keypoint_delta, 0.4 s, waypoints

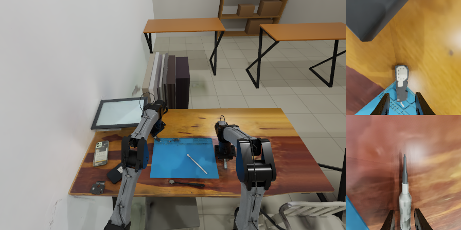R 265 810 434, 21 98 -4, 97 -21 -13, 27. L -129 777 593, -15 98 16, 67 -2 74, 35. Camera 823, -2 72 69, 100 3 0

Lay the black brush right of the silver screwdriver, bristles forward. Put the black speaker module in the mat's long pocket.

R496445510494500501502500499 L521505482451479533457477539
